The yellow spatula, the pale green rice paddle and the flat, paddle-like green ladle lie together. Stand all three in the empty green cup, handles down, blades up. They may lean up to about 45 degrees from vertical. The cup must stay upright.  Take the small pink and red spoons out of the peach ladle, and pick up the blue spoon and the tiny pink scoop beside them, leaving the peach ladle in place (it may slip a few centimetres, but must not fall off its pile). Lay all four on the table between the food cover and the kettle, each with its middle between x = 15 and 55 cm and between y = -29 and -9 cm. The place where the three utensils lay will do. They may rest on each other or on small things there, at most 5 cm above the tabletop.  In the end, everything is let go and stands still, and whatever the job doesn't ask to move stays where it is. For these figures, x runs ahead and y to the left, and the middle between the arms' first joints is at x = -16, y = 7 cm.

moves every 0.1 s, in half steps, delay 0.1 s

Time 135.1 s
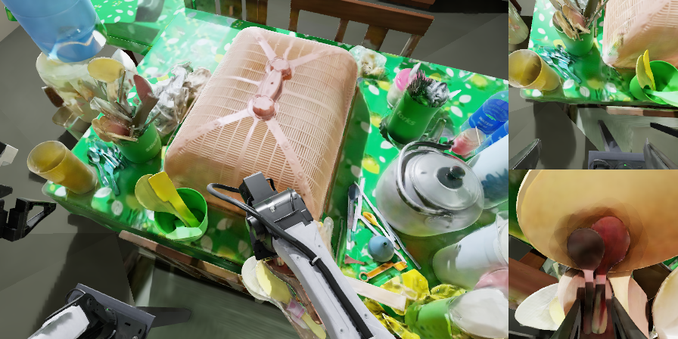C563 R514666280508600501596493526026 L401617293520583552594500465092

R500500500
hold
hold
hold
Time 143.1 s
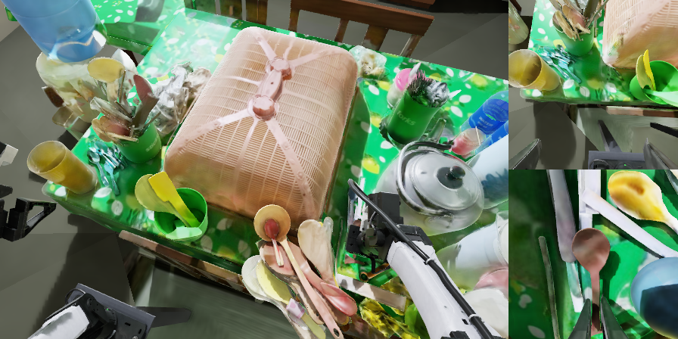C563 R572691287507598517596498473007 L401617293520583552594500465092

R506496509
R506496509503504501514
R506496509503502501510
R506496509
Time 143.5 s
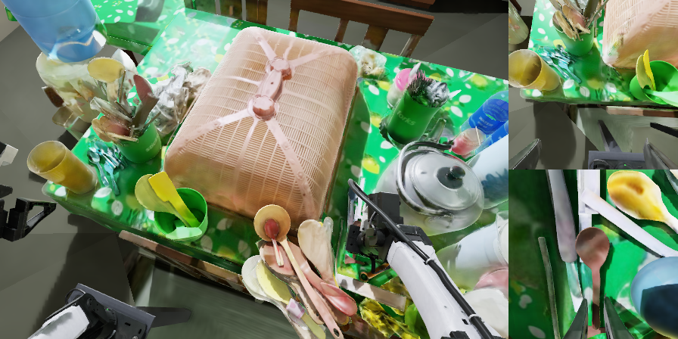C563 R572691287507598517596498472013 L401617293520583552594500465092

R504496509
R504496509
R504494509
R504494509
R504494509
R504494509
R504494509
R504494509
R504494509
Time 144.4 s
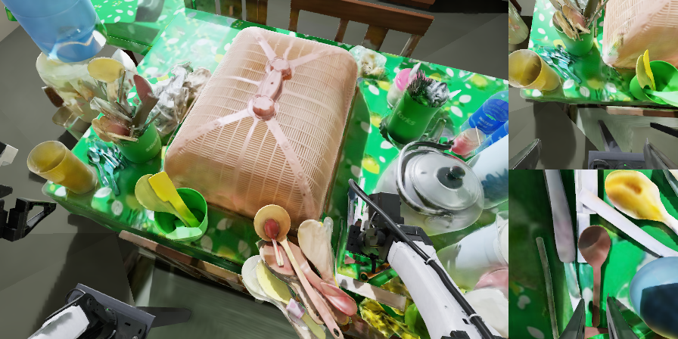C563 R572691287507598517596498472018 L401617293520583552594500465092

R502494510
R501494508
R500494506
R500496506
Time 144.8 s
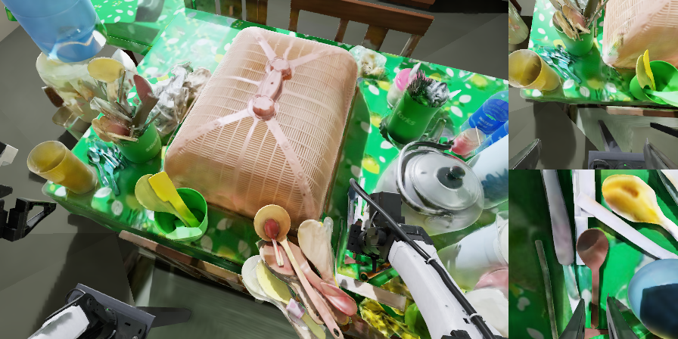C563 R573691288507598517596498472018 L401617293520583552594500465092

R500496506
R498496505
R498496505
R500496504
R500496504
R498496505
R500496504
R500496504
R498496505
R498486507504500500500
R499476509507500502500
R498444511513498499500
R498414511516496498500
R493370505518490497500
R488336503518482497500
R478330500517476495505
R467340498516472496505
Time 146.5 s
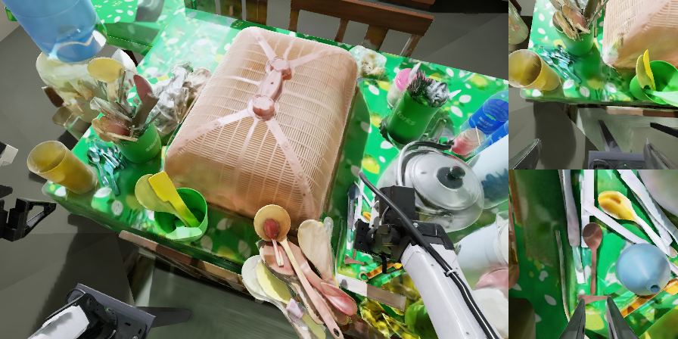C563 R572675286507598519596498474019 L401617293520583552594500465092

R450368492511470496500
R427388490509468496500
R411416487506468498500
R407432487506470498500
